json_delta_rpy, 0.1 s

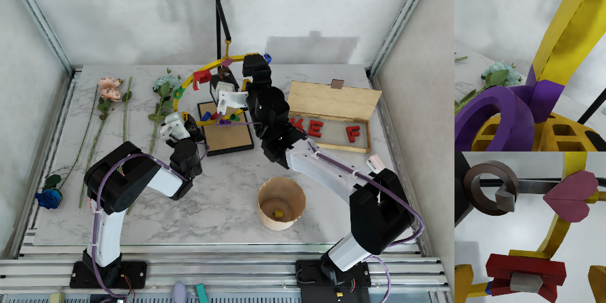R 444 -71 325, 98 20 1, -1 -1 100, 87. L 431 120 144, 98 22 4, 18 -90 40, 11. Camera -158 -9 950, 50 -1 -87, -1 -100 1

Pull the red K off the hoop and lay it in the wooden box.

{"right": {"grip": 0.94}, "left": {"position": {"x": -0.1, "y": 0.5, "z": -0.5}, "rotation": {"roll": 0.2, "pitch": 0.0, "yaw": 0.1}, "grip": 0.00}}
